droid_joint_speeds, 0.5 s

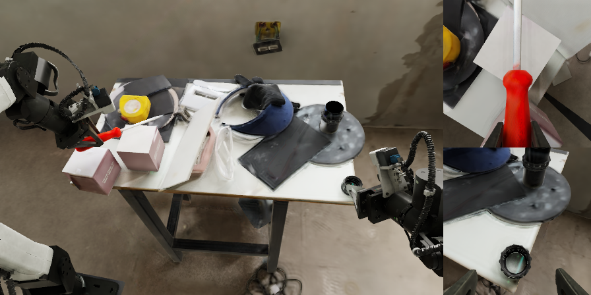R joints 14 76 18 23 -12 -8, 317 -245 72, 74 40 -55, 47 -88 0, 74. L joints 16 90 73 -64 24 69, 314 377 146, 24 -35 -91, -82 -58 0, 25. Camera -58 -43 710, 55 17 -82, 18 -98 -9

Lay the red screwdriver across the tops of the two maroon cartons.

[0.07, 0.42, 0.03, 0.40, 0.05, 0.04, 0.30, 0.00, 0.03, -0.23, 0.25, -0.01, 0.00, 0.78]
